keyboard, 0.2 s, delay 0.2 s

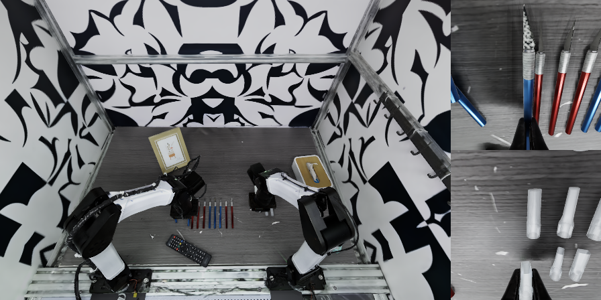R 149 857 371, -2 100 -1, 100 2 2, 11. L -139 854 341, 7 100 2, 100 -7 2, 7. Camera 885, 1 78 63, 100 -1 0

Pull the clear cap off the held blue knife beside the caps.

R> f5 x10 L> x7
